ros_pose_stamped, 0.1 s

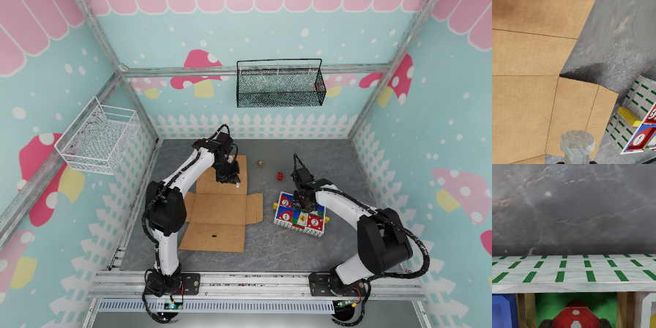R 302 -213 51, 24 -8 -97, -29 -96 0, 29. L 370 73 135, -1 -43 -90, 15 -89 43, 13. Camera -89 23 881, 59 1 -80, 1 -100 -1
right_pose: {position: {x: 0.3016, y: -0.2132, z: 0.0508}, orientation: {x: 0.981, y: -0.146, z: 0.127, w: 0.020}}
right_gripper: {position: 0.0292}
left_pose: {position: {x: 0.3697, y: 0.0734, z: 0.1351}, orientation: {x: 0.972, y: 0.072, z: -0.023, w: 0.221}}
left_gripper: {position: 0.0129}

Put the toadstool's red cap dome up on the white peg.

right_pose: {position: {x: 0.3019, y: -0.2121, z: 0.0429}, orientation: {x: 0.980, y: -0.146, z: 0.131, w: 0.018}}
right_gripper: {position: 0.0235}
left_pose: {position: {x: 0.3697, y: 0.0735, z: 0.1350}, orientation: {x: 0.973, y: 0.072, z: -0.024, w: 0.220}}
left_gripper: {position: 0.0060}
